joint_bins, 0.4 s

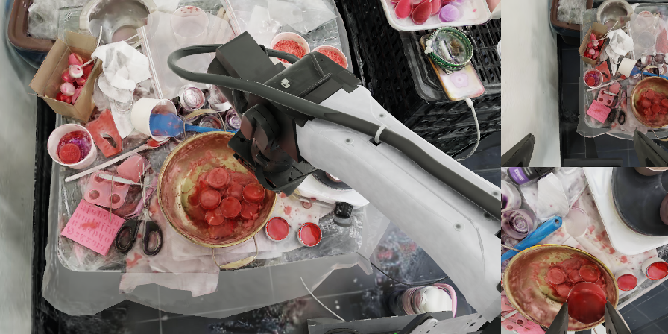R joints 32 99 76 -64 2 77, 278 -61 106, 6 2 -100, -70 -71 -5, 31. L joints 13 78 99 -84 7 11, 277 273 317, 47 -2 -88, -1 -100 2, 92. Camera 106 6 678, 29 -8 -95, -9 -99 5

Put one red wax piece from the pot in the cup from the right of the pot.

91 124 137 121 124 113 77 128 128 128 128 128 128 255
